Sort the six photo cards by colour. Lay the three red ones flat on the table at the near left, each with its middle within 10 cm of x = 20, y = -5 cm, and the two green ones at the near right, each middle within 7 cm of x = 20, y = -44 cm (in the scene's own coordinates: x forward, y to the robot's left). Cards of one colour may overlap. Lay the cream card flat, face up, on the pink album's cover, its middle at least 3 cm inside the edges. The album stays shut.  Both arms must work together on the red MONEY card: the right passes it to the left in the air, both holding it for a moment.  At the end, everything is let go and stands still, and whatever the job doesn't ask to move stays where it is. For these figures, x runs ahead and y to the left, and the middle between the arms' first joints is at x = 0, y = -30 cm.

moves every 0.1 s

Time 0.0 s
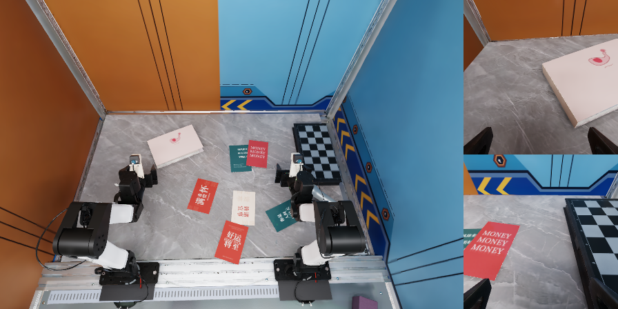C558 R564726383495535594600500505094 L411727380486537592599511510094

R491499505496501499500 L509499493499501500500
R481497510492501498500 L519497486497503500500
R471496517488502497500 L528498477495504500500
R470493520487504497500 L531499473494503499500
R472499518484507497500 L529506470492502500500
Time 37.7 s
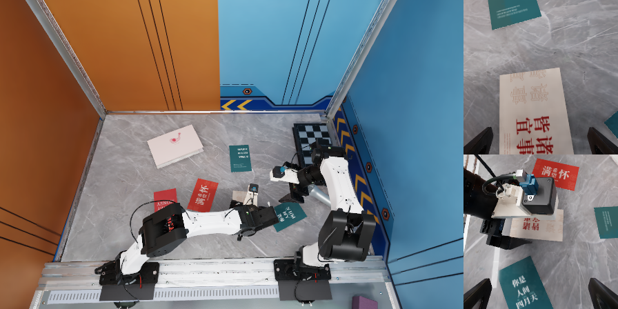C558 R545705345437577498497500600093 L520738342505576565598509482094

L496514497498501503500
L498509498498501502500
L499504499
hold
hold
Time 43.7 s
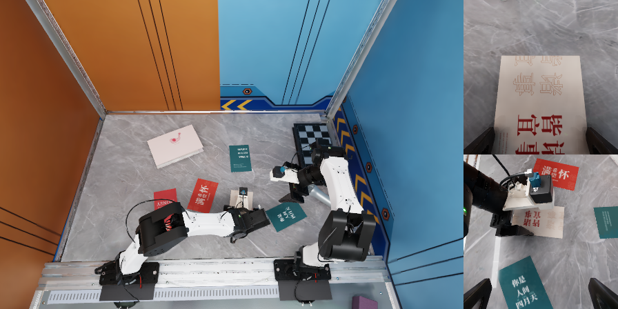C558 R545705346437577498497500600093 L514746341505577563599502490090

L501476500
L503468500
L507470502501500496500
L510475503502500494500
L510483503502500494500
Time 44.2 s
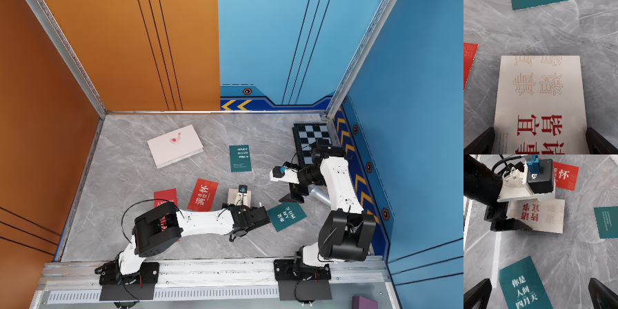C558 R545705346437577498497500600093 L512740340502578562599506490090

L510487503502500495500
L509480506502499494500
L508472508503498494500
L499467516503496494500
L490465523502494494500
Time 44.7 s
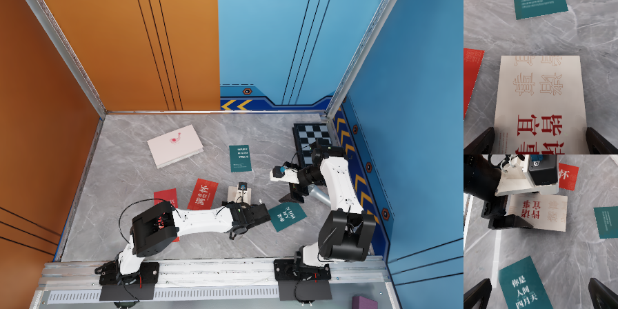C558 R545705346437577498497500600093 L511735342502578562600505491090

L481469529502493495500
L478473531502493496500
L478479531502494497500
L478484530502495498500
L477488530502496498500
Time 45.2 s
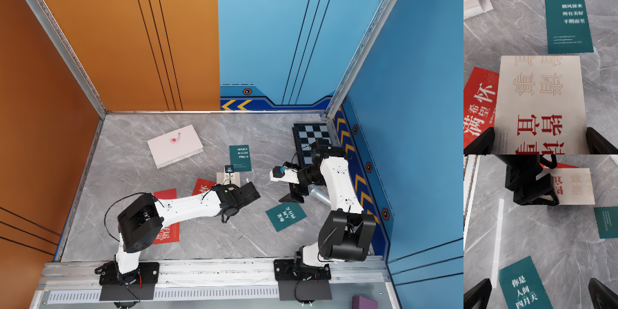C558 R545705346437577498497500600093 L500727355497577563600501504090

L476490529502496498500
L476490530502496498500
L478489531502497497500
L478490532502497497500
L478490532502497497500
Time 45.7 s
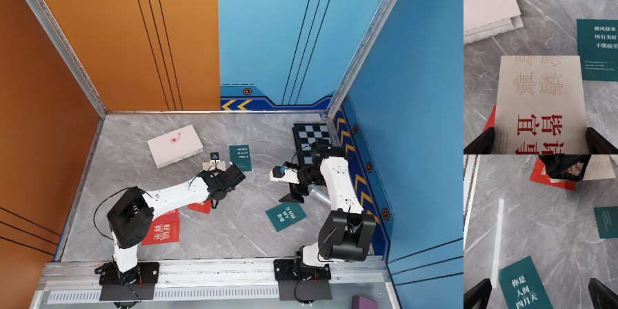C558 R545705346437577498497500600093 L487724366490578562599503513090

L479491532503497497500
L479491532503497497500
L479491533503497497500
L478491533503496498500
L479490534504496497500
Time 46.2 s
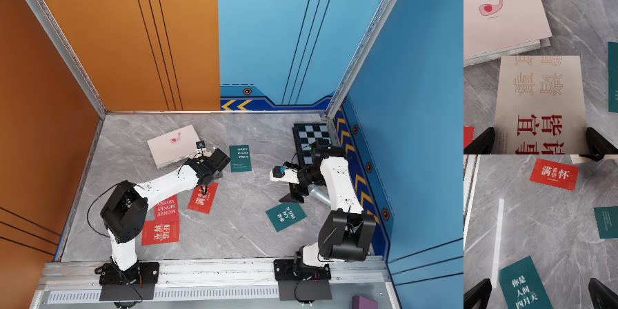C558 R545705346437577498497500600093 L474724376484579559598504521090

L481489536505497497500
L482489538505497497500
L482489539505497497500
L482492540505497497500
L481497540504497498500
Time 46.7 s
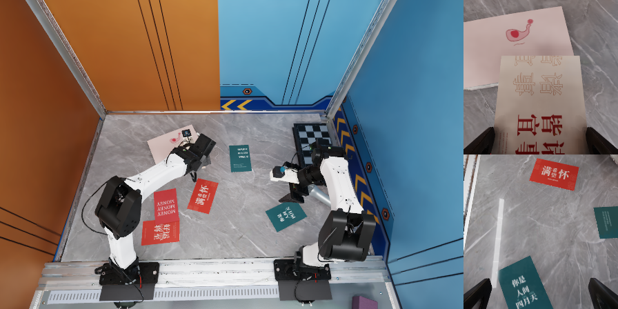C558 R545705346437577498497500600093 L461720388480578559595502530090

L481502540503496498500
L481504540503496498500
L481504541504496498500
L481504541504497498500
L482506543505497498500
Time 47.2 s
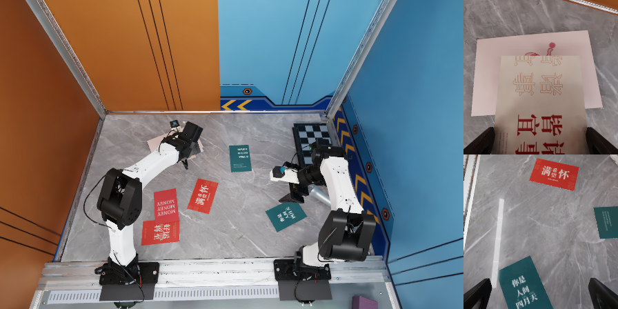C558 R545705346437577498497500600093 L449722399475579557592502538090

L484507543506497498500
L492506535506498498500
L495508531506499498500
L497509528506499498500
L497510528506499498500
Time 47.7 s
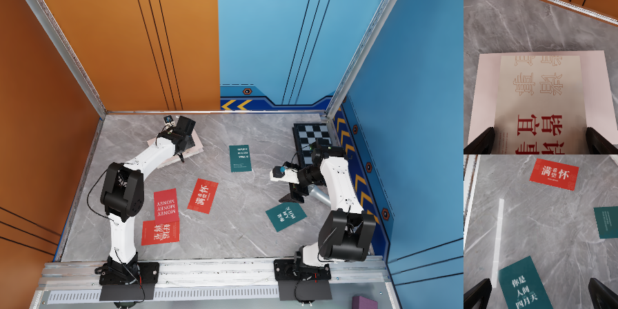C558 R545705346437577498497500600093 L443725407472578556590501543090

L496509526506499498500
L499509520505500499500
L502508516504500499500
L503509513503501499500
L503511512
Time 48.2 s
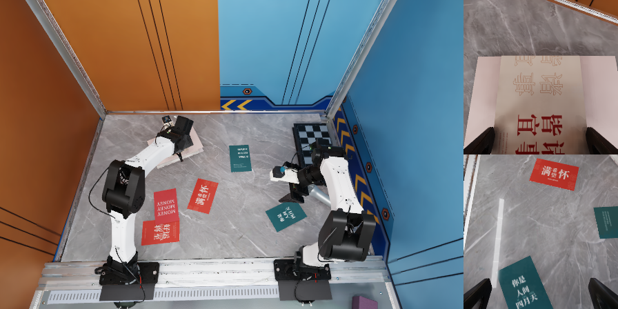C558 R545705346437577498497500600093 L441728409471578555590501544090

L502511512503500500500
L501512511502500500500
L501514510
L501511510
L501508510
